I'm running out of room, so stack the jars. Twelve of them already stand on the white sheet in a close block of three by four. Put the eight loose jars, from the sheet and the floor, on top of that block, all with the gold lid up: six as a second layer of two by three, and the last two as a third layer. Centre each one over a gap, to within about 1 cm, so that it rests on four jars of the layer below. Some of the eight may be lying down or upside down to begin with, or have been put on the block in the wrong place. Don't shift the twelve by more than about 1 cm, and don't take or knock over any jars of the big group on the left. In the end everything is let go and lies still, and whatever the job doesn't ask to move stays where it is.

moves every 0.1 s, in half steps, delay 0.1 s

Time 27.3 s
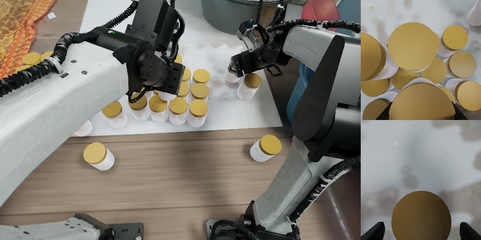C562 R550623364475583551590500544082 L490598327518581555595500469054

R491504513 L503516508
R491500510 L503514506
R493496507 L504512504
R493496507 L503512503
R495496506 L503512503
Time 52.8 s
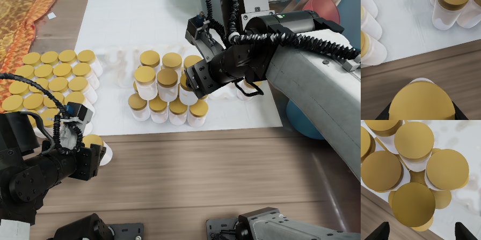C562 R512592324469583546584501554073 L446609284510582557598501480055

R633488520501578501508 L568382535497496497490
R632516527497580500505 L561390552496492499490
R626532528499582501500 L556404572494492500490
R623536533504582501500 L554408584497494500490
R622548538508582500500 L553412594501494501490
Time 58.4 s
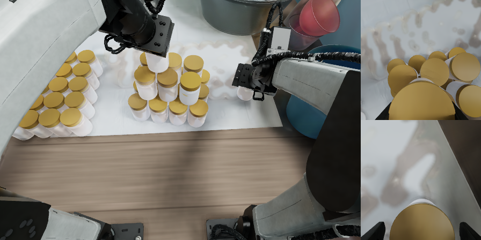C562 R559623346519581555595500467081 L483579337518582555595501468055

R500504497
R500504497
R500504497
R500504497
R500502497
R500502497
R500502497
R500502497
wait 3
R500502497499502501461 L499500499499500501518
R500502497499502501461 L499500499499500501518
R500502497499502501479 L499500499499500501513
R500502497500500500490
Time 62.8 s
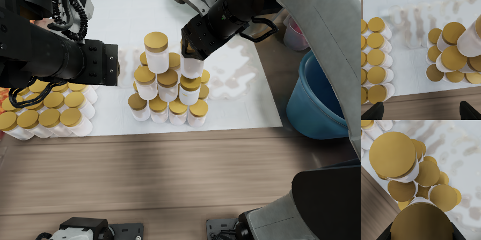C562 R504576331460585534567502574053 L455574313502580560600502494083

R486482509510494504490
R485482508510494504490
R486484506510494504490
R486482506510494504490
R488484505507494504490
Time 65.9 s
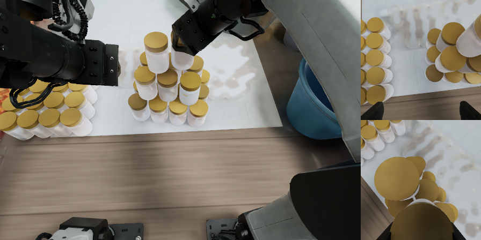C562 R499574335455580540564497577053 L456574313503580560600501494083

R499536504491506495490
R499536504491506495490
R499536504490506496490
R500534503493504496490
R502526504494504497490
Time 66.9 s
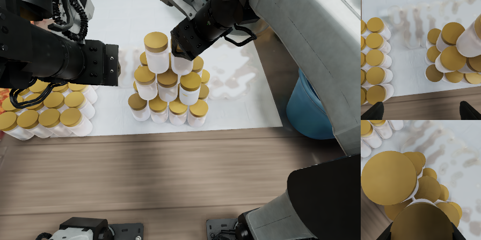C562 R499579336457582538566499575053 L456574313503580560600501494083

hold
R499498499500500500519
R499498499500500500519
R500498497500500500514
hold
R503500497
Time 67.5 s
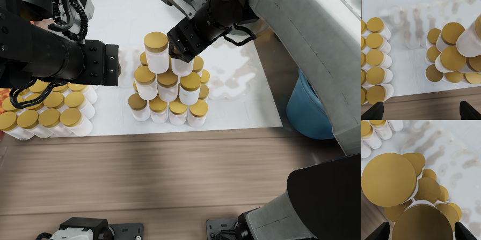C562 R498579336457581539566499576071 L456574313503580560600501494083

R501500496
hold
R501500496
R516482477492498500500
R528462458486496501500
R540432444486494501500
R546416437489494501500
R549428437490494499507
R546446437489494498507
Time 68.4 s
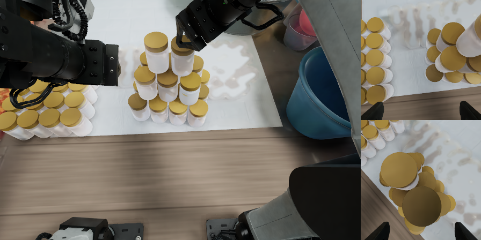C562 R504567332457581539567499575073 L456574313503580560600501494083

R540462444489494498500
R533466454490496499500
R518474471496494502500
R506482484499494501500
R501496490497492503500
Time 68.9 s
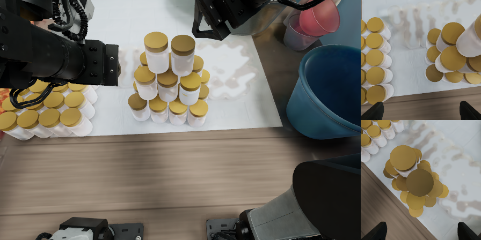C562 R511557327459582540568498574077 L456574313503580560600501494083

R500500492496494502500
R500502492496494502500
R500502492496494502500
R500502492496494502500
R500502492496494502500
R500502494496494502500
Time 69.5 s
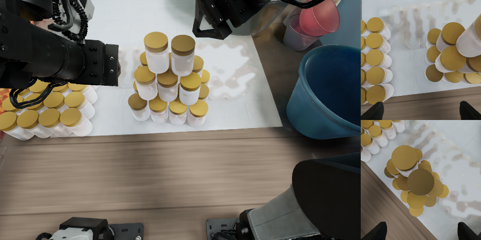C562 R511556326458582540567498574077 L456574313503580560600501494083

R500502494
hold
hold
hold
hold
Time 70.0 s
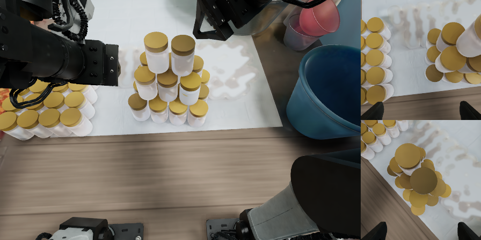C562 R510557325457582537565500576077 L456574313503580560600501494083

hold
hold
hold
hold
hold
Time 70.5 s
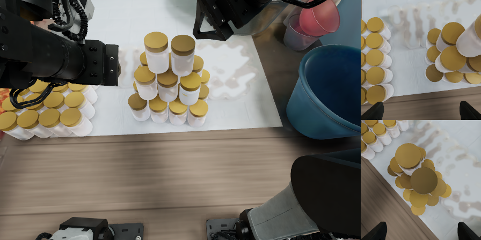C562 R510557325457582537565500576077 L456574313503580560600501494083

hold
hold
hold
hold
hold
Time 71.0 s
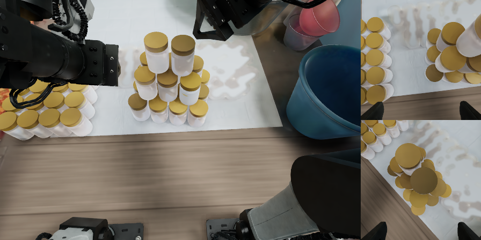C562 R510557325457582537565500576077 L456574313503580560600501494083

hold
hold
hold
hold
hold
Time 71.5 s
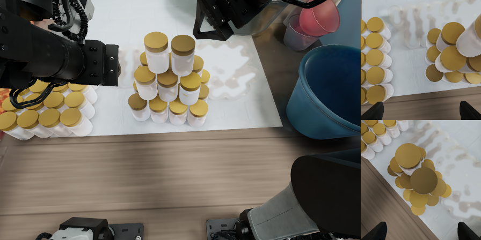C562 R510557325457582537565500576077 L456574313503580560600501494083

done
